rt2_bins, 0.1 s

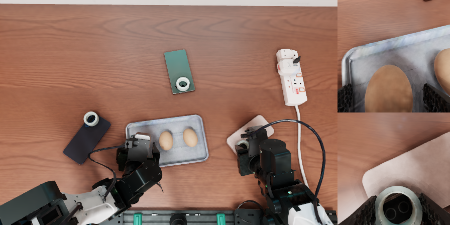R 211 -201 30, 62 15 -77, 23 -97 -1, 43. L 220 113 23, 80 -10 -58, -14 -99 -2, 72. Camera 64 35 785, 32 -1 -95, 0 -100 1

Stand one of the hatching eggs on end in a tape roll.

0 128 128 128 128 128 128 155 128 128 128 128 128 128 63
